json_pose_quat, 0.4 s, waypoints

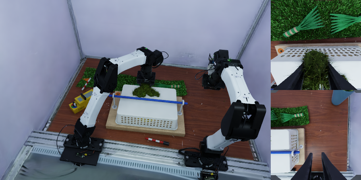R 292 -294 225, 43 0 -90, 0 -100 0, 26. L 360 32 128, 17 0 -99, 1 -100 0, 54. Camera -440 -13 882, 70 9 -71, 15 -99 1
{"right": {"position": [0.292, -0.294, 0.225], "rotation": [0.001, -0.975, 0.000, -0.222], "gripper": 0.026}, "left": {"position": [0.360, 0.032, 0.128], "rotation": [0.002, -0.996, -0.003, -0.084], "gripper": 0.054}}

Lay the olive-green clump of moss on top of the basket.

{"left": {"position": [0.360, 0.033, 0.132], "rotation": [-0.001, -0.996, -0.003, -0.085], "gripper": 0.048}}
